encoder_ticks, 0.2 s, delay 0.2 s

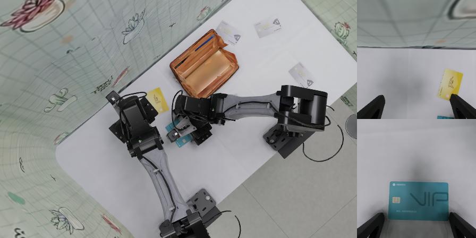R joints 42 98 49 -18 -20 -40, 222 52 17, 4 50 -87, 100 -8 1, 92. L joints -16 86 63 -38 -8 -15, 363 157 127, 50 1 -87, 2 -100 0, 91. Camera 173 115 1280, 7 -5 -100, -65 -76 0
2522,3161,2609,1842,1826,1591,92,1868,3024,2770,1618,1960,1878,91

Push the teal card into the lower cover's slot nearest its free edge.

2518,3159,2614,1831,1827,1593,92,1868,3024,2770,1618,1960,1878,92
